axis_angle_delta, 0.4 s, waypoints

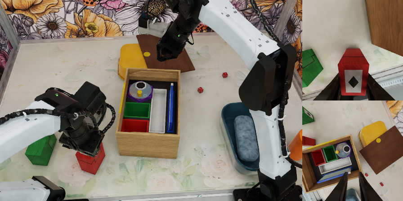R 387 -28 230, 18 38 -91, 91 -42 0, 26. L 156 202 94, 13 -5 -99, -40 -92 -1, 48. Camera -240 47 813, 61 -4 -79, -6 -100 0

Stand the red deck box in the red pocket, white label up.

right rotation: -0.51 0.86 0.01 0.1; gripper: 2.6
left position: 2.1 -3.3 16.4; rotation: 0.11 -0.29 -0.95 22.8; gripper: 0.5
